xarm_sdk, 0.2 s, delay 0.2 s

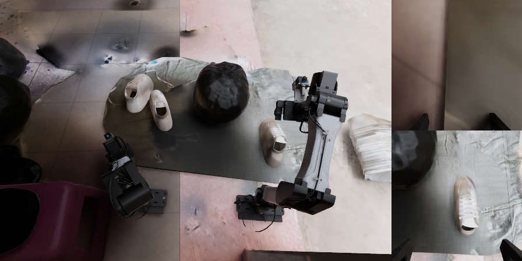R 276 -296 347, 50 0 -87, -2 -100 -1, 95. L 201 407 38, 51 40 -76, 62 -79 0, 63. Camera -180 33 978, 49 1 -87, 7 -100 2
right.set_servo_cartesian([276.1, -295.9, 347.0, -179.6, -29.7, -1.1])
right.set_gripper_position(850)
left.set_servo_cartesian([201.5, 407.0, 37.6, 179.9, -40.3, 38.3])
left.set_gripper_position(567)

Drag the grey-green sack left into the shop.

left.set_servo_cartesian([204.2, 408.5, 29.5, 180.1, -41.3, 37.1])
left.set_gripper_position(202)
